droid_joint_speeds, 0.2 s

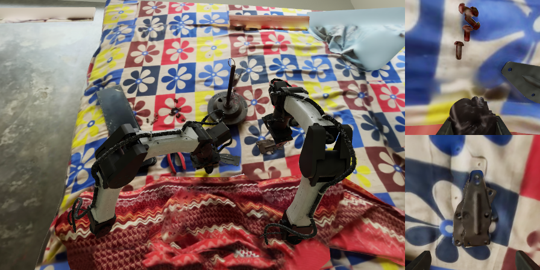R joints 6 110 87 -66 7 77, 363 -292 82, 3 -11 -99, -95 -32 1, 82. L joints -54 117 84 -46 -2 -70, 252 -28 34, 14 -13 -98, 26 -95 16, 38. Camera -145 -6 864, 54 0 -84, 4 -100 2

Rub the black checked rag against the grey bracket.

[-0.01, 0.03, -0.08, 0.10, -0.02, -0.01, 0.12, 0.00, 0.00, 0.00, 0.00, 0.00, 0.00, 1.00]
